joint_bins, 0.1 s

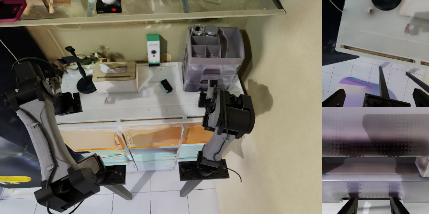R joints -17 96 16 60 -12 -5, 367 -290 14, 94 -6 -34, -7 -100 0, 46. L joints 26 60 77 -84 6 13, 186 297 202, 40 8 -91, 21 -98 0, 92. Camera -178 -23 779, 52 -3 -85, -6 -100 0

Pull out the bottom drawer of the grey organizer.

128 128 128 128 128 128 238 128 128 128 128 128 128 255
